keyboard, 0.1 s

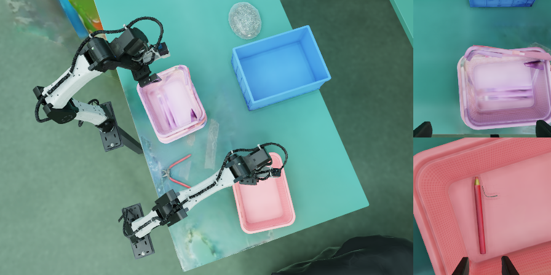R 177 1243 93, 36 93 -5, -9 -2 -100, 29. L -186 1042 443, 46 87 18, 33 2 -94, 94. Camera 1362, 0 98 19, 100 0 0

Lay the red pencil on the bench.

R> f1
